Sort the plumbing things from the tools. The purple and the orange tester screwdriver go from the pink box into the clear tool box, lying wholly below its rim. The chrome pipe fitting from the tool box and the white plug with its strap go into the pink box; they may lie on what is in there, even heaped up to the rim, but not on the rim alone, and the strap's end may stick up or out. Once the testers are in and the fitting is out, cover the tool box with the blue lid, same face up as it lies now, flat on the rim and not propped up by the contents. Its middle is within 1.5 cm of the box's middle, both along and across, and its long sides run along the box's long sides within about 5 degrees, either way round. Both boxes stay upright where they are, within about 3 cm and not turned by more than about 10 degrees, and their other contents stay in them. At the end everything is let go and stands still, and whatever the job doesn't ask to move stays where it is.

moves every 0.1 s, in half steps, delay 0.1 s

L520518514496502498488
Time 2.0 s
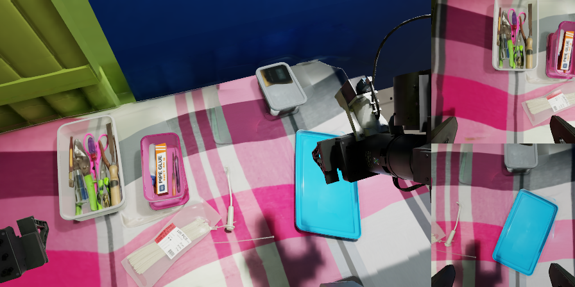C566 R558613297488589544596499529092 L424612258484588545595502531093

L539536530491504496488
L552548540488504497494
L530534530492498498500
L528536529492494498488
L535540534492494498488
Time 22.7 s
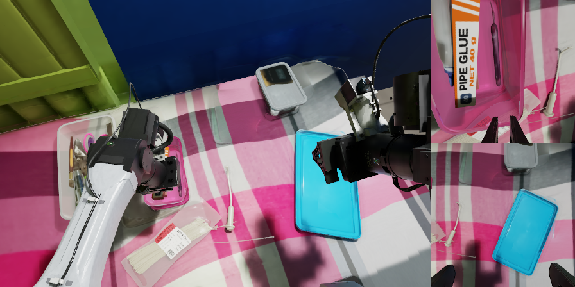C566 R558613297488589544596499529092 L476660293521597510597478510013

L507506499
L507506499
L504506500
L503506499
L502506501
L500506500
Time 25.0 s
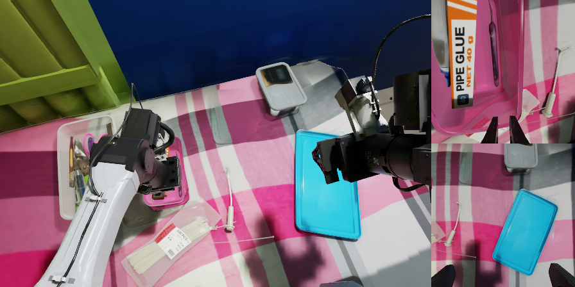C566 R558613297488589544596499529092 L477661294522597510597477510013

L496554503493498497500
L497556496490498498500
L498548504
L498536504
L501538498
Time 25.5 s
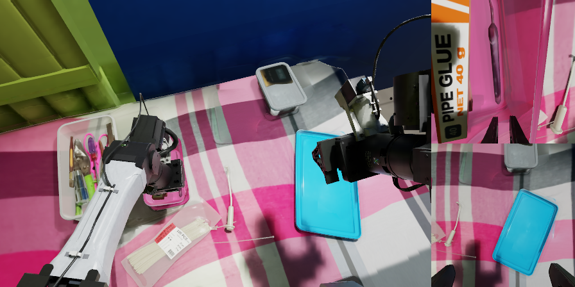C566 R558613297488589544596499529092 L478674295523597506596476511013

L504534500
L501526498
L503526495
L505524498
L507524499
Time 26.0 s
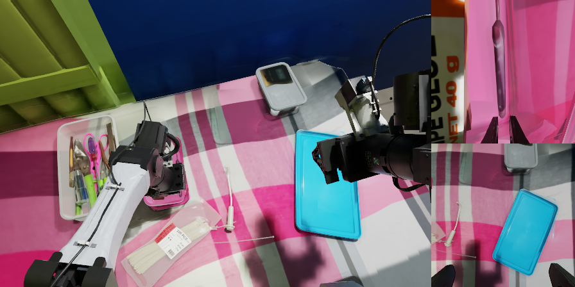C566 R558613297488589544596499529092 L479679296524597507596476511013

L504518495
L502516496
L501514498
L501514498
L502516496
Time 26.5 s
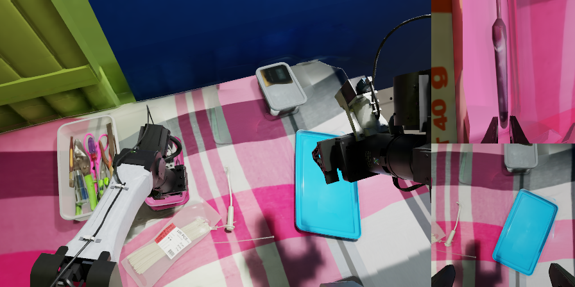C566 R558613297488589544596499529092 L479682295524597507596476512013

L502518496
L502516496
L502510496
L502506496
L502506496
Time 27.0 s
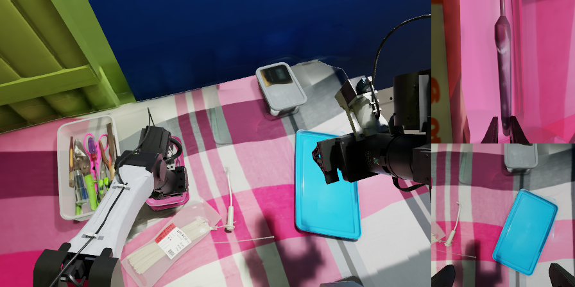C566 R558613297488589544596499529092 L479684295524597507596476512013

L502506496
L502506496
L502506496
L502506496
L502506496
L502504496
L501504498
L501504498
L501504498
L501504498
L501504498498500499487
L501504498498500499487
L501502498498500499492
L501502498498500499492
